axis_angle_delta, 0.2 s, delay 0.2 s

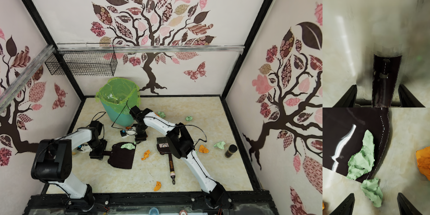R 346 97 43, -9 37 -93, 94 33 3, 65. L 257 301 19, -1 1 -100, 100 -6 -1, 62. Camera -127 -53 901, 65 -1 -76, -2 -100 0

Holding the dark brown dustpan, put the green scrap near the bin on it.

right position: -0.5 0.1 -3.0; rotation: -0.55 0.83 0.14 2.1; gripper: 5.0
left position: 0.8 -0.2 -0.4; rotation: -0.33 -0.94 -0.01 1.6; gripper: 4.4
